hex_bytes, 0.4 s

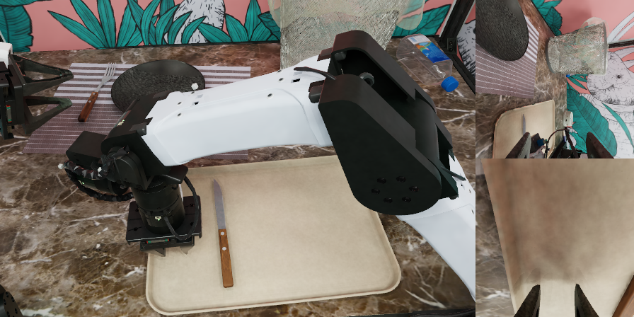R -102 529 278, 2 100 -2, 100 -1 10, 29. L -258 346 437, 76 30 58, 35 -94 3, 47. Camera 551, 0 75 66, 100 1 0

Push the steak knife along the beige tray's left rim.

7C5A877197F3802804AAC80080080080080080073B
